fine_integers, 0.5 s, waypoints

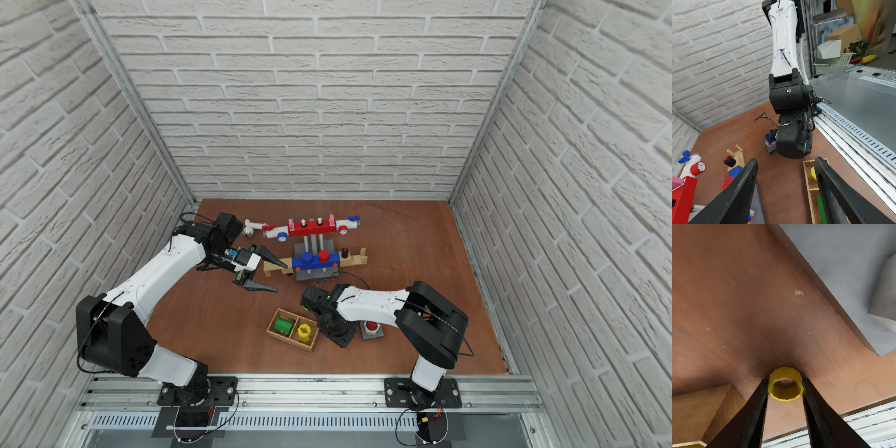R 143 -73 18, -1 0 -100, -59 -81 0, 33. L 203 76 275, -26 -94 -24, -91 32 -28, 56. Camera -140 -73 889, 64 1 -77, 1 -100 0
14291,-7340,1764,29823,-9796,-91,3267,20259,7591,27486,9497,-17167,10949,5636

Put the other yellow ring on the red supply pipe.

13764,-9616,6846,29357,-10159,2,0,20268,7578,27508,9493,-17159,10953,5736
